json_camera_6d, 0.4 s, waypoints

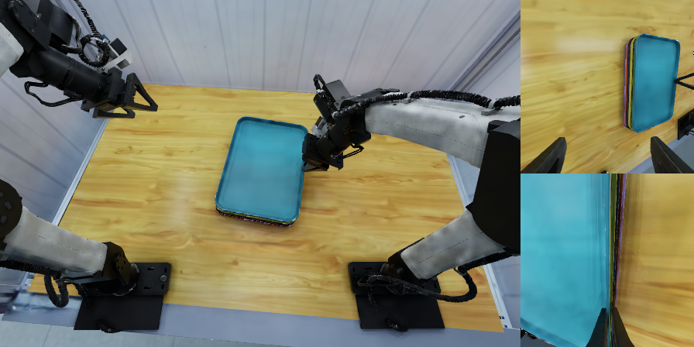R 122 -17 635, -36 44 82, 92 32 24, 4. L -262 -139 520, 50 22 83, 86 -7 -50, 76. Camera 615, 0 -45 -89
{"right": {"position": [0.122, -0.017, 0.635], "rotation": [0.155, -0.841, 0.518, 0.918, 0.317, 0.239], "gripper": 0.004}, "left": {"position": [-0.262, -0.139, 0.520], "rotation": [0.058, -0.973, 0.226, 0.862, -0.065, -0.502], "gripper": 0.076}}

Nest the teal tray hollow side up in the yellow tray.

{"right": {"position": [0.119, -0.014, 0.633], "rotation": [0.136, -0.837, 0.529, 0.914, 0.312, 0.259], "gripper": 0.019}, "left": {"position": [-0.262, -0.139, 0.520], "rotation": [0.059, -0.973, 0.225, 0.861, -0.065, -0.504], "gripper": 0.076}}
